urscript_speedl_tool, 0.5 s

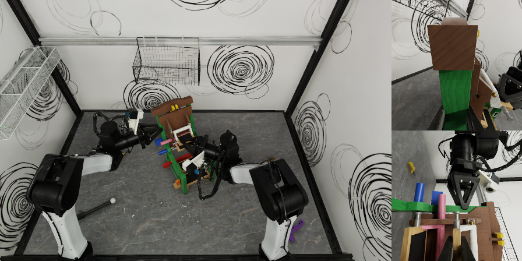R -39 694 516, -93 1 37, -1 -100 1, 8. L -142 683 576, 88 0 47, 44 -31 -84, 26. Camera 897, 1 77 64, 100 -1 0

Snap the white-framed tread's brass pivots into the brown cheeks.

speedl(in_tool([-0.004, -0.003, 0.004, 0.00, 0.00, 0.00]), a=5) # right
rq_move(255) # right
speedl(in_tool([0.000, 0.000, 0.000, 0.00, 0.00, 0.00]), a=5) # left
rq_move(198) # left
